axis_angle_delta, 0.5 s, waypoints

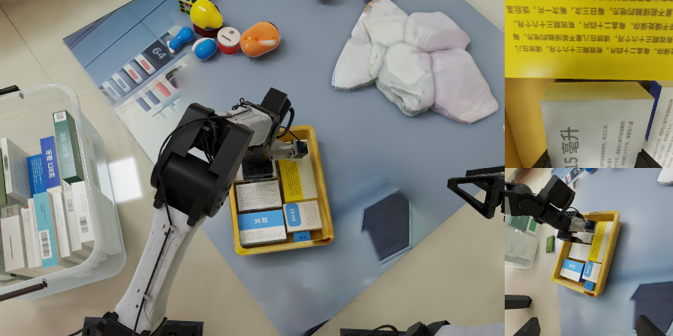R 274 -296 337, 42 70 -58, 41 -71 -57, 70. L 394 44 37, 2 2 -100, -99 -17 -3, 57. Camera 50 40 971, 34 1 -94, 4 -100 1

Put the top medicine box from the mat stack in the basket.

right position: 0.0 0.0 0.0; rotation: 0.48 -0.33 -0.81 0.3; gripper: 7.0
left position: -3.4 -0.8 0.3; rotation: 0.24 0.64 -0.73 1.2; gripper: 5.3
